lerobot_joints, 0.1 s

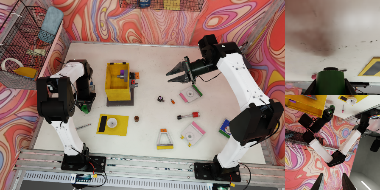R joints 15 105 105 -80 -68 85, 307 -58 289, -18 91 -38, -93 -29 -25, 26. L joints 4 113 78 -81 -5 7, 251 340 48, -45 6 -89, -8 -100 -3, 37. Camera -87 24 853, 48 3 -88, 6 -100 0
{"right_j1.pos": 15.3, "right_j2.pos": 105.4, "right_j3.pos": 105.0, "right_j4.pos": -79.6, "right_j5.pos": -67.9, "right_j6.pos": 85.1, "right_grip.pos": 29, "left_j1.pos": 4.5, "left_j2.pos": 112.8, "left_j3.pos": 78.5, "left_j4.pos": -81.4, "left_j5.pos": -5.4, "left_j6.pos": 7.3, "left_grip.pos": 41}

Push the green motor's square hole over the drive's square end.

{"right_j1.pos": 15.3, "right_j2.pos": 105.4, "right_j3.pos": 105.0, "right_j4.pos": -79.6, "right_j5.pos": -67.9, "right_j6.pos": 85.1, "right_grip.pos": 29, "left_j1.pos": 4.5, "left_j2.pos": 107.2, "left_j3.pos": 76.9, "left_j4.pos": -78.1, "left_j5.pos": -9.7, "left_j6.pos": 0.0, "left_grip.pos": 0}
